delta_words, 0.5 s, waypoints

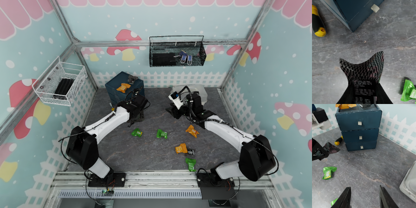R 84 642 492, -69 46 56, 64 1 77, 44. L -128 718 463, -9 90 43, 98 0 19, 30. Camera 859, 0 78 63, 100 0 0

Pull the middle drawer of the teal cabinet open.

R left 40 down 8 away 30 tipaway 2 tipleft 1 open 1 L left 34 up 68 near 10 tipaway 1 cw 19 close 30
